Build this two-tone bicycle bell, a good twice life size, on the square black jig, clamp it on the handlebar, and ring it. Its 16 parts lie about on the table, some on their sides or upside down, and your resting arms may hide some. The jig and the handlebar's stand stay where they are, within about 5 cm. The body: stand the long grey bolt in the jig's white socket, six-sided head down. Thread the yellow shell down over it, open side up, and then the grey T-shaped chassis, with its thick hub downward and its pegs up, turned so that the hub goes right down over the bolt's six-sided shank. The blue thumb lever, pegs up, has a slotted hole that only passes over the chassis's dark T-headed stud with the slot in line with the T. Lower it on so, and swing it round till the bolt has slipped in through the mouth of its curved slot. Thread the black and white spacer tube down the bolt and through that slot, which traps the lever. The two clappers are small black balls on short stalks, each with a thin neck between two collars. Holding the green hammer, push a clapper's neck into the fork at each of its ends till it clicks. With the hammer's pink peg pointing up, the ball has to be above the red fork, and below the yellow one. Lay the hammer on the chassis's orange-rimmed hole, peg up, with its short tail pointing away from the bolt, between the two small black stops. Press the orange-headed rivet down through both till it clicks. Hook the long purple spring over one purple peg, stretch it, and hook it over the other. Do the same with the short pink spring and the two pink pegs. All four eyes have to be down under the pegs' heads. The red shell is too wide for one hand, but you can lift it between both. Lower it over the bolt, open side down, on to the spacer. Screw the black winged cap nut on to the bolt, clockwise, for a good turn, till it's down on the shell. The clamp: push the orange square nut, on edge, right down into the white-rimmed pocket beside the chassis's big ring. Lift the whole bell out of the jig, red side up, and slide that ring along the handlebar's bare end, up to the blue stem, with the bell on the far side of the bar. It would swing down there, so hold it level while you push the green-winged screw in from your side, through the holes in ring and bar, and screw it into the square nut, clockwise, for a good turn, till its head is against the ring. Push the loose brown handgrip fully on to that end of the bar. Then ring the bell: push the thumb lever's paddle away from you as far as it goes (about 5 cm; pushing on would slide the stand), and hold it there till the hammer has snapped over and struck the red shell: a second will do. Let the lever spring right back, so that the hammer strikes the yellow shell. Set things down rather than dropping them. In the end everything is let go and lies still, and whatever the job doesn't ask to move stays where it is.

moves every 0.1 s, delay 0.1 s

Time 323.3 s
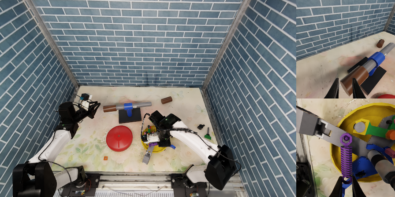C551 R522692323492600498491501600015 L425666377548528583587499450020

R500508501
R499508501
R500509501
R499506500
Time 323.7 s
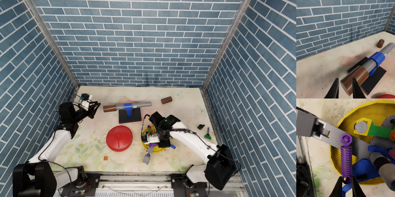C551 R522694323492600498491501600015 L425666377548528583587499450020

R498503501
R499503500
R500503500
R500502500
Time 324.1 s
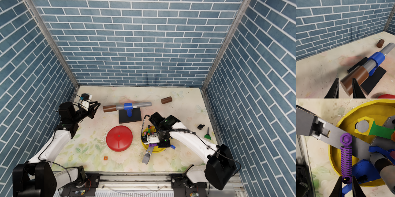C551 R522695323491600499490500600015 L425666377548528583587499450020

R500502500
R500502500
R500502500
R500502500
R500502500
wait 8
R503501500499501501490
R506501500
R508500500499501502490
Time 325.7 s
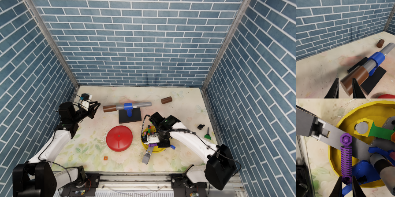C551 R522695324490599498491501600015 L425666377548528583587499450020

R510499500
R512498501501501501490
R514497501502501501490
R512496501
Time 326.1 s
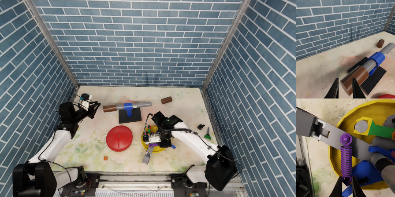C551 R523696324486599496492503600015 L425666377548528583587499450020

R510496501
R508496501
R508496501
R508496501
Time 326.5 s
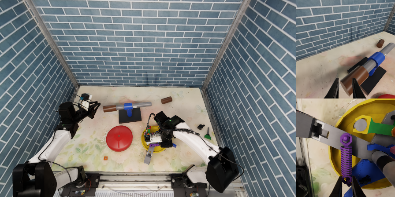C551 R524696324484599496491503600015 L425666377548528583587499450020

R508496501
R507496501
R507496501
R506497501
R506497501
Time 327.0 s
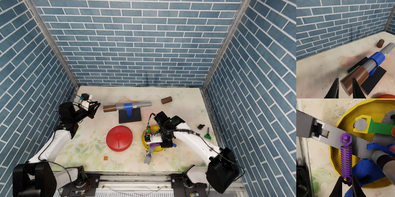C551 R524696323484599497491502600015 L425666377548528583587499450020

R505498501
R504499501
R503499501
R502499501
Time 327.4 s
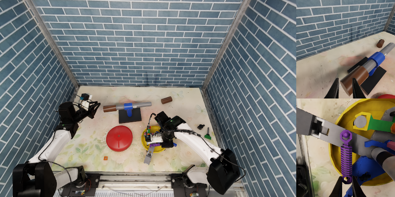C551 R525695323485599498492501600015 L425666377548528583587499450020

R502499501
hold
R503500502
R505500502
R507500503
R507500504
R506500504
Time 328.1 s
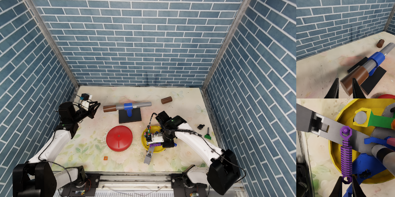C551 R527695324485599497492501600015 L425666377548528583587499450020

R506501505
R504501504
R502501504
R500501504
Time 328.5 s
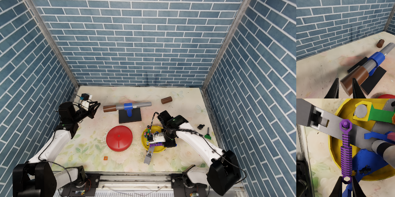C551 R528695324486599497491502600015 L425666377548528583587499450020

R500501504
R500501504
R500501504
R500501504
R500501504
R498502505
R496503506
R496503506
R496503506
R496503506
R496503506
R496503506
R496503506
R496503506
R496503506
R494503507
R492504508
R493504508
R493504508
R495503508
R495503508
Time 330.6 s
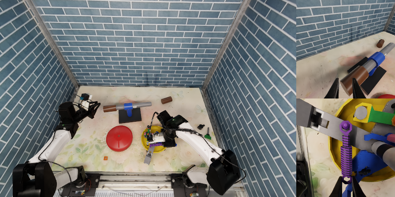C551 R528695324485599497490502599015 L425666377548528583587499450020

R495503508
R495503508
R495503508
R495503508
R495506508500501504490
R494509509500500508490
R494512509500500512490
R493513509500499514490
R493513509501500512490
R493513509501500510490
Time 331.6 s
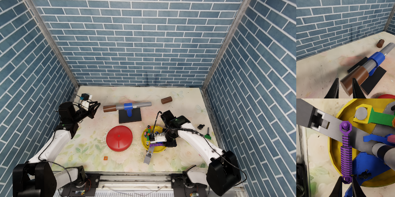C551 R528697324476597494490503599015 L425666377548528583587499450020

R493510509502500507490
R493508509503500505490
R493508509503500503490
R494508509503500503490
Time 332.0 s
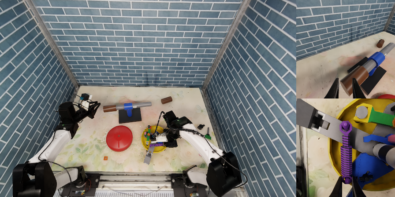C551 R528698324471596494490503599015 L425666377548528583587499450020

R493508509502500503490
R494508509502500503490
R494508509502500503490
R493508509502500503490
R493508509502500502490
R493508509502500502490
R497504505501500501490
R500500500500500500490
R500500500500500500514
R500500501500500500512
R500500501500500500510
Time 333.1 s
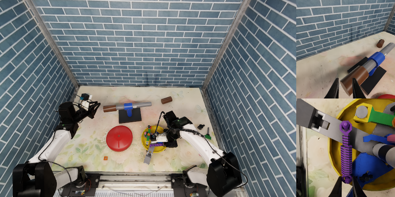C551 R529698324473596495491503600021 L425666377548528583587499450020

R490499499499499504500
R484498499499498507500
R482497499499498509500
R483497499499498509500
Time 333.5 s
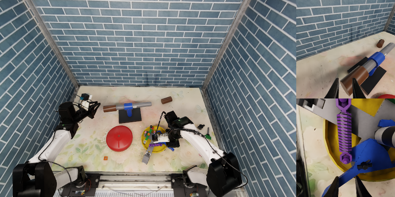C551 R533699325480598496492503600026 L425666377548528583587499450020

R483497499499498509500
R485497499499498508500
R488498499499499506500
R492499500499499504500
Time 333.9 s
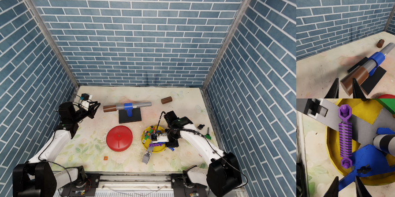C551 R530698325475597495491503600026 L425666377548528583587499450020

R496499500
hold
hold
hold
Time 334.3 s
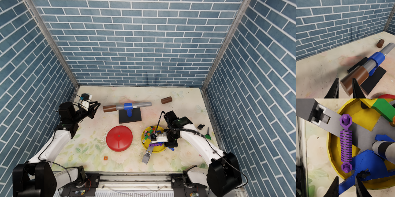C551 R529698324472596495490503600026 L425666377548528583587499450020

hold
hold
hold
hold
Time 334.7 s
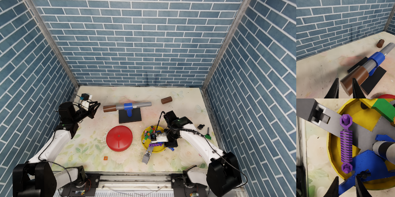C551 R529698324472596494490503599026 L425666377548528583587499450020

hold
hold
hold
hold
hold
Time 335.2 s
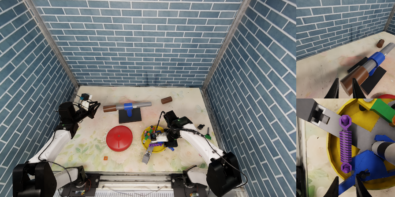C551 R528698325472596494490503600026 L425666377548528583587499450020

hold
hold
hold
hold
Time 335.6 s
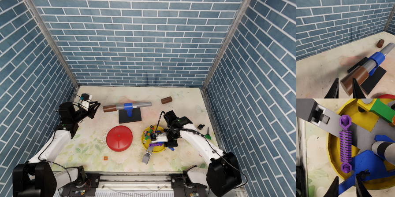C551 R528698325472596494490503599026 L425666377548528583587499450020

hold
hold
hold
hold
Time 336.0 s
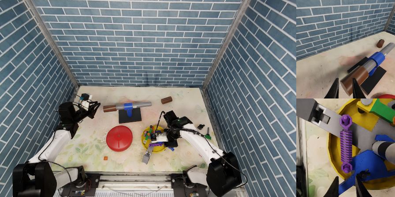C551 R529698324472596494490503599026 L425666377548528583587499450020

hold
hold
hold
hold
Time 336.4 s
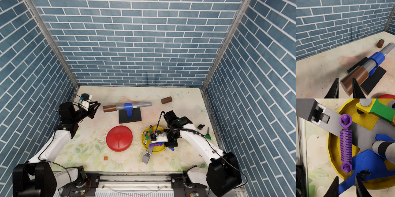C551 R529698324472596494491503599026 L425666377548528583587499450020

hold
hold
hold
hold
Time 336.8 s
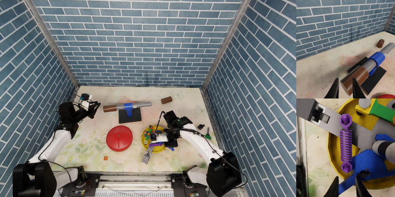C551 R529698324472596494491503599026 L425666377548528583587499450020

hold
hold
hold
hold
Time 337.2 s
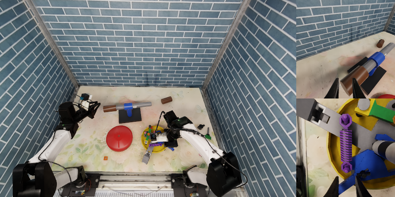C551 R529698324472596494491503599026 L425666377548528583587499450020

hold
hold
hold
hold
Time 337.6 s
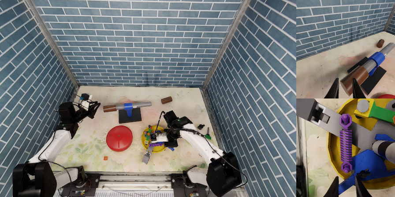C551 R529698324472596494491503599026 L425666377548528583587499450020

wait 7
R503487501
R507474501
R517462504501503498500
R528459503500506495500
R539471501499510490500
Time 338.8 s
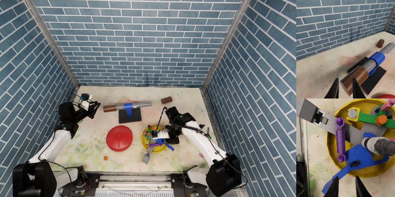C551 R531689328472596498493500600026 L425666377548528583587499450020

R545483499498511487500
R542494497497510488500
R543500496497510487507
R544503497498511487507
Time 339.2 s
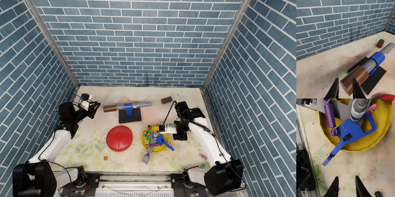C551 R545683330483598500508501600029 L425666377548528583587499450020

R540504496499510488500
R541508494499510488500
R542513491498510487500
R540516489497510488500
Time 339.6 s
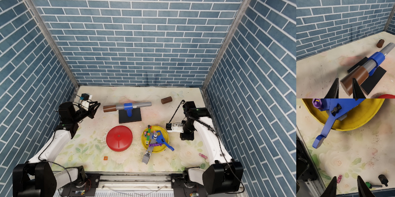C551 R556684330492600500519501598033 L425666377548528583587499450020

R539519488497510488506
R539522489498510488506
R540524489499510488500
R538526487499510488500
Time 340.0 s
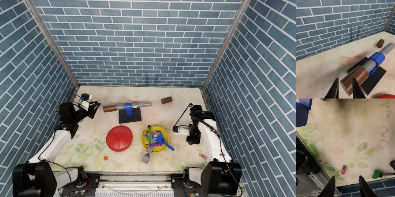C551 R568690327503600495532504595038 L425666377548528583587499450020

R535528486499509488500
R532528486499508489500
R523521490500505491500
R519518494501504492500
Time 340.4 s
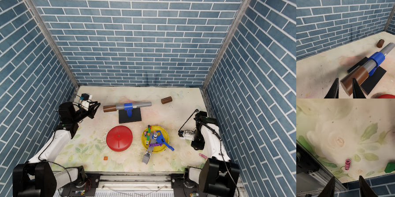C551 R578699321511599490543505590038 L425666377548528583587499450020

R515518496501503493500
R514519494500503494500
R512518494500503495500
R510515495500502496500
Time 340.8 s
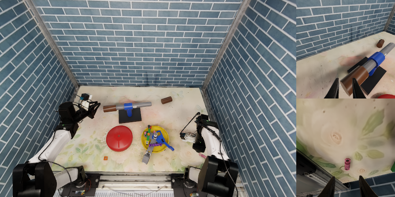C551 R582704320516598489547502588038 L425666377548528583587499450020

R508514496500501497500
R507513496499501497500
R507513495499501497500
R507513494498501497500
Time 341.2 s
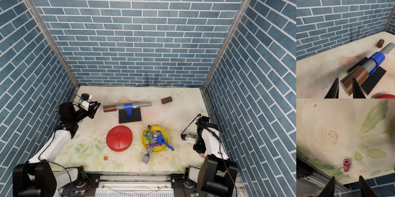C551 R584707319518598489548501587038 L425666377548528583587499450020

R507512494498501497500
R505510495
R503508495
R502506495
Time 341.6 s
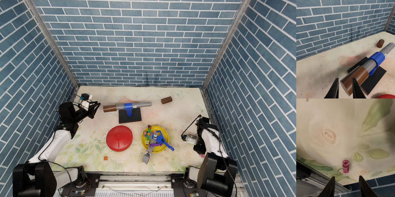C551 R585709319519597488549501587038 L425666377548528583587499450020

R501505494
R501505494
R501505494
R501504495
